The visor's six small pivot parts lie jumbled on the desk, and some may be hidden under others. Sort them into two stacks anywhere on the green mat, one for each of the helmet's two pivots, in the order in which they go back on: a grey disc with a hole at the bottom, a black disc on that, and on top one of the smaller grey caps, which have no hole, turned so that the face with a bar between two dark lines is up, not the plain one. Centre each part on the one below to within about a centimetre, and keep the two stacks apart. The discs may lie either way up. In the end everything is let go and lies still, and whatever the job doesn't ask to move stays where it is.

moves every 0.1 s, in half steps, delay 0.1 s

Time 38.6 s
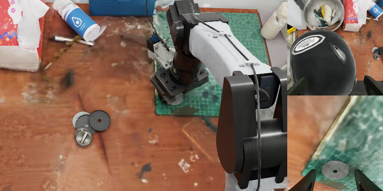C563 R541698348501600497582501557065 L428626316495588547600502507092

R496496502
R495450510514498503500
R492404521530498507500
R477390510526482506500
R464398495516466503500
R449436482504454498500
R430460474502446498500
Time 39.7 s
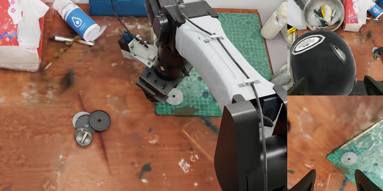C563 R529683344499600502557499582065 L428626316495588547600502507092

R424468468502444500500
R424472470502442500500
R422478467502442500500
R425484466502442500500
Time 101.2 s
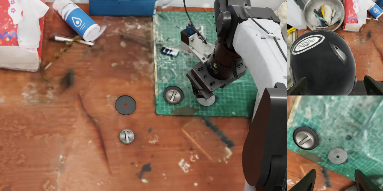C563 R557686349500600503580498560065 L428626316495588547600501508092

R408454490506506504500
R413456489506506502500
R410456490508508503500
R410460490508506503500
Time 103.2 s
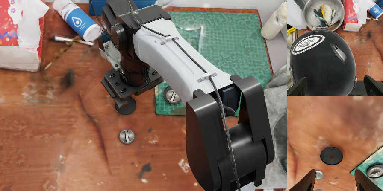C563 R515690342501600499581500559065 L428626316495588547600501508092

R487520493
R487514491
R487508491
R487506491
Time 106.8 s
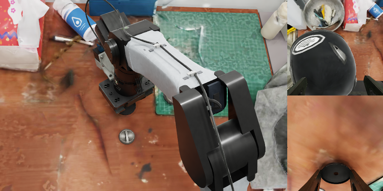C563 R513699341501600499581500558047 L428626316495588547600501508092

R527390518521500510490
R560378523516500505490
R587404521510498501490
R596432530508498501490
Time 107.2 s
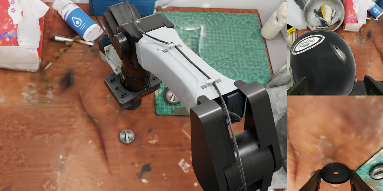C563 R517689341499600502582500558047 L428626316495588547600501508092

R590444526508496501490
R587450519508494501490
R589452520508492501490
R591456514506492501490
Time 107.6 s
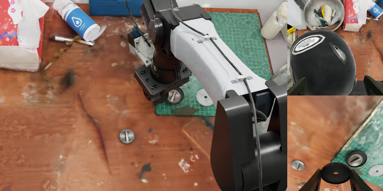C563 R531686344500600501583500556047 L428626316495588547600501508092

R593466510504492500490
R593470510504492500490
R590474508502492500490
R586490505502492500490
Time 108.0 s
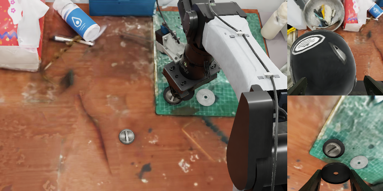C563 R546686346500600499583501556047 L428626316495588547600501508092

R576502506502492500490
R568512502498492500490
R550512502500494500490
R530522505500494500490
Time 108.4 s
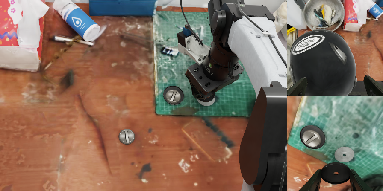C563 R557687346500600498582501557047 L428626316495588547600501508092

R517528507
R511528507
R512524505
R512518503
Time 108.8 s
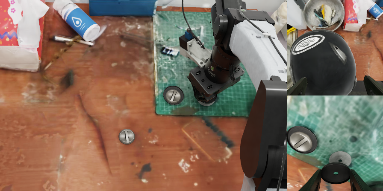C563 R559693348500600498581501558047 L428626316495588547600501508092

R512514505
R512514505
R512514505
R512514503
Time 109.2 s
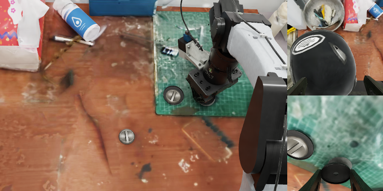C563 R559695349500600498581501558047 L428626316495588547600501508092

R512508501
R512502501
R512498501
R512498501
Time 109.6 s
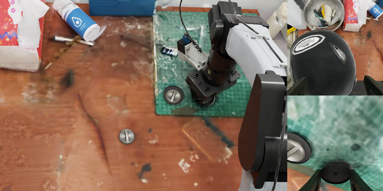C563 R559697349500600498581501558047 L428626316495588547600501508092

R512498501
R512498501
R512498501
R512498501
R512498501
R508498501
R504498502
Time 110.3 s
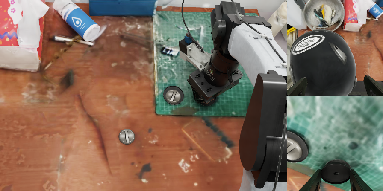C563 R560697349500600498581501558047 L428626316495588547600501508092

hold
hold
R502498502500500500514
R500498502500500500511
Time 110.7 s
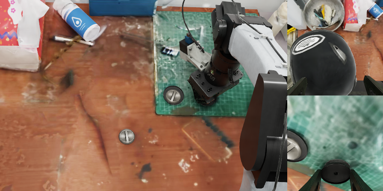C563 R560697349500600498581501559049 L428626316495588547600501508092

R502498502500500500507
hold
R500496502
R500496502
R501450512514500499500
R500404522528500498500
R479392506526500500500
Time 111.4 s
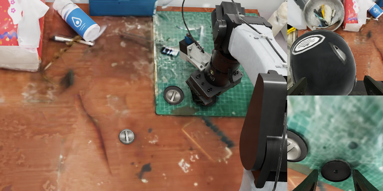C563 R560696349500600499581501559058 L428626316495588547600501508092

R457390486520500502500
R442414469510502503500
R425442460502502502500
R420458451
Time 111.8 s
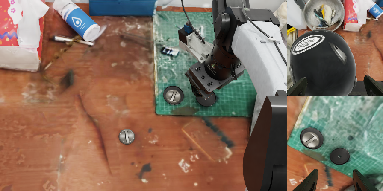C563 R554683347500600505580497560058 L428626316495588547600501508092

R420462447500504502500
R443464461502506502500
R445468463502508502500
R440472455502508502500
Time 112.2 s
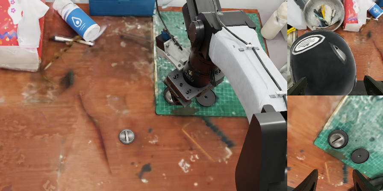C563 R544682340499600503580499560058 L428626316495588547600501508092

R424472443500506502500
R443470459
R445474461502506502500
R440478455502508500500
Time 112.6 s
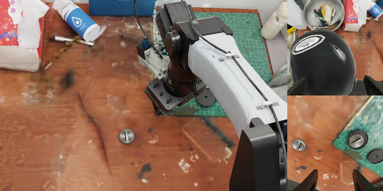C563 R535681334500600501580500561058 L428626316495588547600501508092

R424480443500506500500
R443478457502506500500
R449486460502508500500
R449494458502508500500
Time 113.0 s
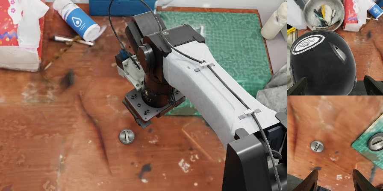C563 R524682327501600498580501561058 L428626316495588547600501508092

R444498453502506500500
R453496464502506500500
R469502485504508502500
R480510498506508502500
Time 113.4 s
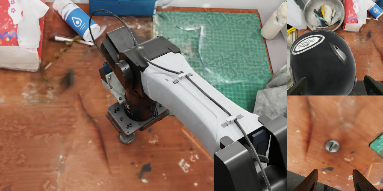C563 R517685321502600496580501560058 L428626316495588547600501508092

R486516501504506502500
R490518497
R490518497
R490518495
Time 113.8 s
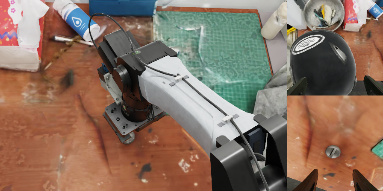C563 R516688323501600498581500559058 L428626316495588547600501508092

R490516497
R490516497
R490516497
R490510495
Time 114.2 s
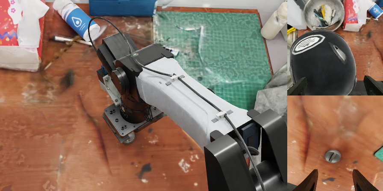C563 R516690323501600498581500559058 L428626316495588547600501508092

R493504493
R490500495
R490500495
R490500495
R490498495
R490498495
R490498495
R492498495
R492498495
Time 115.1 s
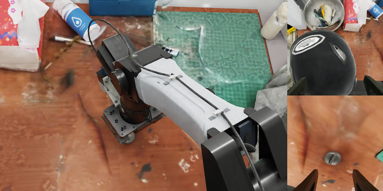C563 R516691323501600498581500559058 L428626316495588547600501508092

R492498495
R492498495
R494498496
R494498496
R494498496
R494498496
R494498496
R494498496
R496498498
hold
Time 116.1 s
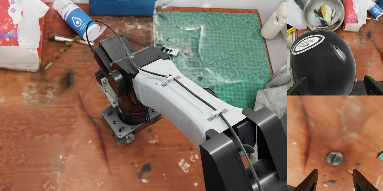C563 R515691323501600498581500558058 L428626316495588547600501508092

hold
hold
R498510500
R496518500
R496524496
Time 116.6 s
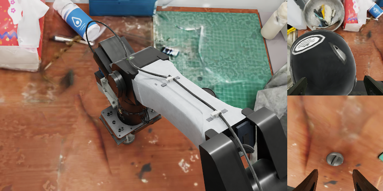C563 R515692323501600499581500558058 L428626316495588547600501508092

R499524494
R500522496
R500522498
R500522498
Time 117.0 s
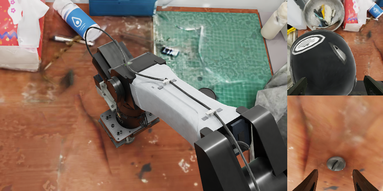C563 R514695323501600499581500558058 L428626316495588547600501508092

R500522496
R500516496
R500510498
R500504498
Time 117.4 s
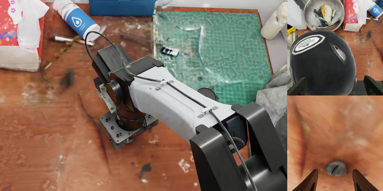C563 R514698322501600499581500558058 L428626316495588547600501508092

R500504500
R500504500
R500504500
R500504500
R500504500
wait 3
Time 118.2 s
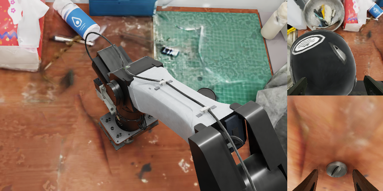C563 R514698322501600498581500558058 L428626316495588547600501508092

hold
R500500500500500500472
R500500500500500500472
R500500500500500500488
hold
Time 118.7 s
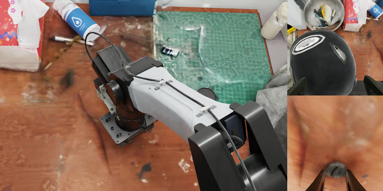C563 R514698322501600498581500558035 L428626316495588547600501508092

hold
hold
R493454509513500509484
R486408521529500518490
R511396531525500514490
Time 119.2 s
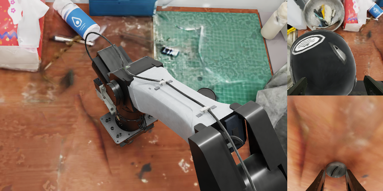C563 R514697322500600499581500558035 L428626316495588547600501508092

R537400537517500509490
R557426539508498501490
R572446546506498499490
R574450550506496501490
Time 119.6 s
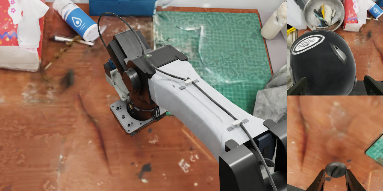C563 R521686327498600504582499557035 L428626316495588547600501508092

R580454551506494501490
R555462539506494501490
R555472537504492498490
R565478538500492498490
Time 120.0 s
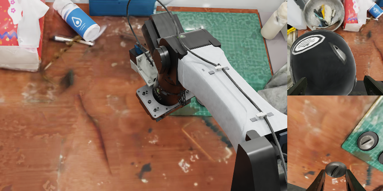C563 R531683332498600505582499557035 L428626316495588547600501508092

R582482545
R561488535
R558490531498494498490
R565492536496494498490
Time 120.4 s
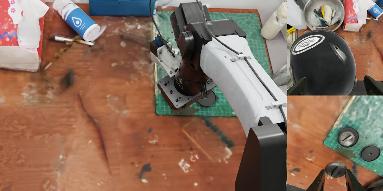C563 R541682337499600503582499557035 L428626316495588547600501508092

R581496543498494498490
R564494531
R558504527498494500490
R558512531498494500490
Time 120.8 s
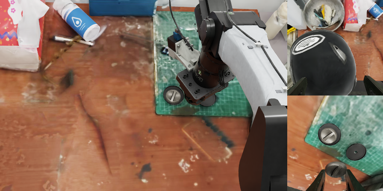C563 R551684341500600500582500557035 L428626316495588547600501508092

R564518531496496500490
R554514525
R532514523
R518514522504494500490
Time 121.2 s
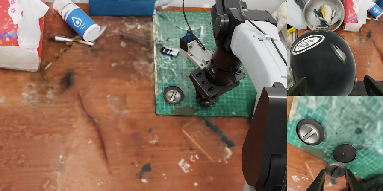C563 R558689344500600496582502557035 L428626316495588547600501508092

R512516521
R513516515
R511514511
R511516507
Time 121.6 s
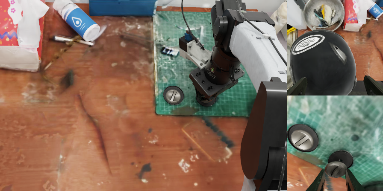C563 R559692347500600498581501559035 L428626316495588547600501508092

R512516505
R512518503
R512518501
R512514497
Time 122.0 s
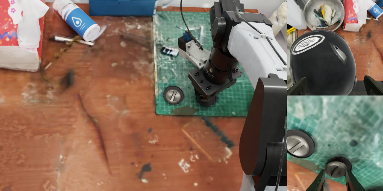C563 R559694349500600499581501559035 L428626316495588547600501508092

R512508495
R512504495
R512502497
R512502497
R512502497
R512502497
R512502497
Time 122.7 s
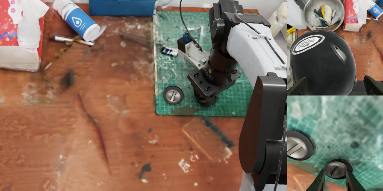C563 R559695349500600498581501559035 L428626316495588547600501508092

R510502497
R506502497
hold
hold
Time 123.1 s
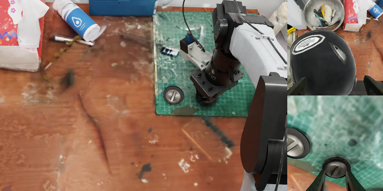C563 R560696348500600498581501559035 L428626316495588547600501508092

hold
hold
R500500500500502500514
R500500500500502500511
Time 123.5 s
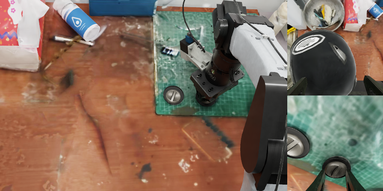C563 R560696348500600498581501559037 L428626316495588547600501508092

R500500500500500500507
hold
hold
hold
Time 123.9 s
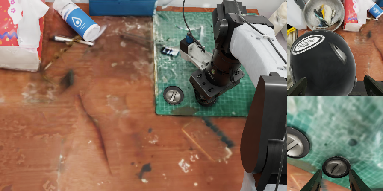C563 R560696348500600498581501559045 L428626316495588547600501508092

R499454510514502499500
R500408518528502498500
R500364518528500500500
R500332518524500500500
R500370522520500500500
R500420524518500500500
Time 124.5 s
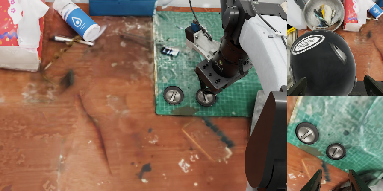C563 R560681349500600504581498559045 L428626316495588547600501508092

R499456510512500499500
R499464506510500499500
R499464508510502499500
R499464506508500499500
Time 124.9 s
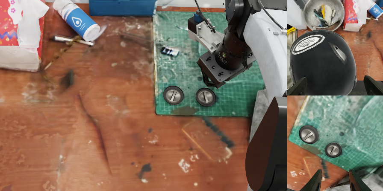C563 R560678350500600506581496559045 L428626316495588547600501508092

R499464506510500499500
R499464510510500499500
R499464508510500499500
R499464508510500499500
R499464508510500499500
R499464508510500499500
R499464508510500499500
R499464510510500499500
R499464508510500499500
R499466508510500499500
R499468508510500499500
R499468508510500499500
R499468506508500499500
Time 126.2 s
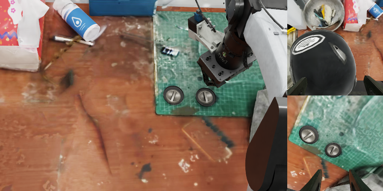C563 R560677350500600506581496559045 L428626316495588547600501508092

R499468506508500499500
R499468508510500499500
R499468508510500499500
R499468506510500499500
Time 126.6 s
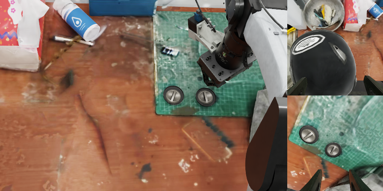C563 R560677350500600506581496559045 L428626316495588547600501508092

R499468506508500499500
R499468506508500499500
R499468508510500499500
R499468508510500499500
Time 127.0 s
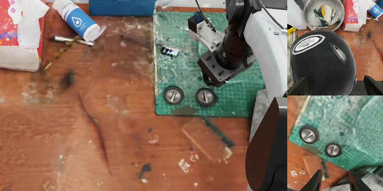C563 R560677350500600506581496559045 L428626316495588547600501508092

R499468506510500499500
R499468506508500499500
R499468506508500499500
R499468508510500499500
R499468508510500499500
R499468506508500499500
R499468506508500499500
R499468508510500499500
done
